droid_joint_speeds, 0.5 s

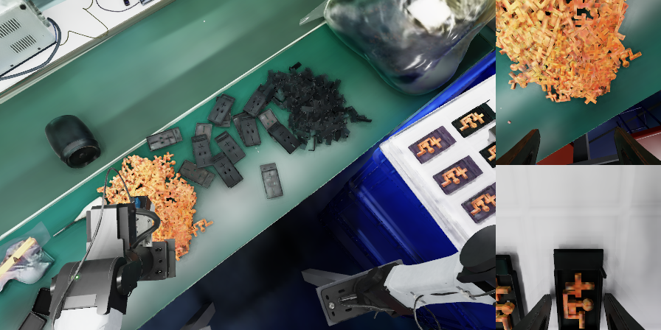R joints -56 102 98 -76 4 20, 193 -541 187, 4 -17 -98, -97 -22 0, 53. L joints -12 71 52 -63 1 3, 217 181 117, 14 -5 -99, -26 -96 1, 73. Camera 152 -2 779, 27 -8 -96, -31 -95 0

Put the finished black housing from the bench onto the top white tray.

[0.04, -0.17, -0.03, 0.08, 0.11, 0.03, 0.42, 0.00, 0.00, 0.00, 0.00, 0.00, 0.00, 0.20]
